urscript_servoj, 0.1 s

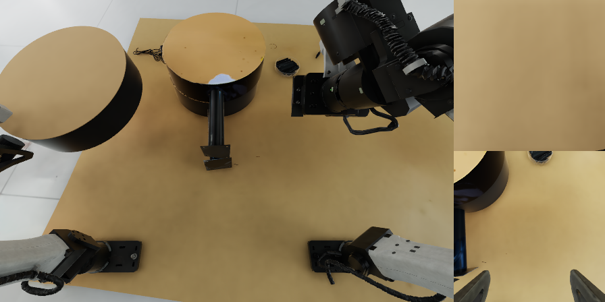R joints 32 78 81 -67 17 29, 289 -187 243, 52 -2 -86, -2 -100 1, 80. L joints 53 85 71 -77 32 88, 220 455 167, 42 -32 -85, -58 -81 1, 39. Camera 31 -14 572, 41 1 -91, 0 -100 -1
servoj([0.5568, 1.3613, 1.4184, -1.1650, 0.2900, 0.5062]) # right
rq_move(39) # right
servoj([0.9235, 1.4749, 1.2409, -1.3357, 0.5575, 1.5444]) # left
rq_move(149) # left

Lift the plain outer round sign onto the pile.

rq_move(38) # right
servoj([0.8332, 1.4513, 1.2876, -1.3001, 0.6271, 1.3153]) # left
rq_move(255) # left
